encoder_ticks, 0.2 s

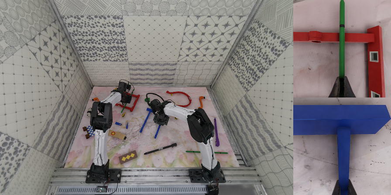R joints 39 122 93 -56 6 61, 336 -55 20, 10 -5 -99, -38 -92 0, 12. L joints -9 131 103 -31 3 8, 551 213 40, 48 -15 -86, -31 -95 -1, 8. Camera -118 57 881, 64 -1 -77, 0 -100 0
2494,3439,3101,1409,2121,2742,12,1946,3544,3217,1695,2086,2144,8

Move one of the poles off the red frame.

2493,3421,3128,1370,2117,2740,0,1947,3531,3247,1652,2086,2144,0
